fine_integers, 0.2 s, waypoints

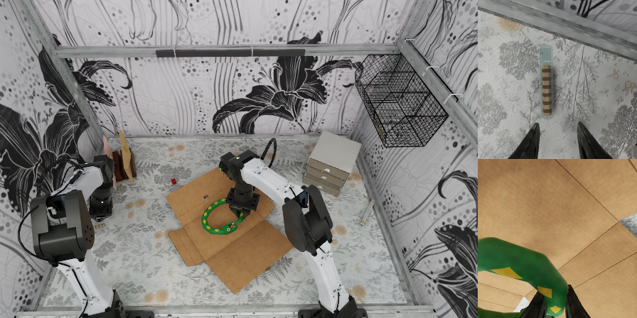R 315 -49 74, -17 5 -98, -30 -96 1, 19. L 329 450 61, -9 40 -91, 95 31 4, 39. Camera -117 -38 910, 63 0 -78, -1 -100 0
31499,-4947,7415,-30740,4659,2800,1869,32881,45012,6127,-16253,-22699,-4002,3906

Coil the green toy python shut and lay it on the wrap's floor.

31690,-4758,7717,-30650,4623,2657,0,31187,46600,6580,-15487,-22015,-4084,4004
